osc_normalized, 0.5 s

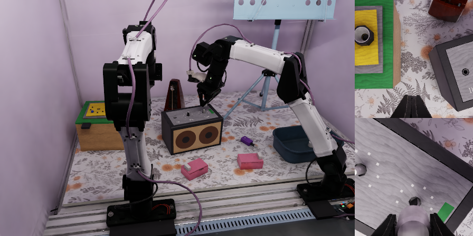R 362 33 179, 20 18 -96, 69 -73 0, 23. L 329 252 274, 50 -5 -86, -11 -99 0, 0. Camera -568 289 688, 84 -13 -52, -15 -99 1

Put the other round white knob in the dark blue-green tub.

[-0.005, -0.008, 0.007, 0.008, -0.004, -0.005, 0.60, 0.002, -0.024, -0.009, -0.004, 0.006, -0.012, 1.00]
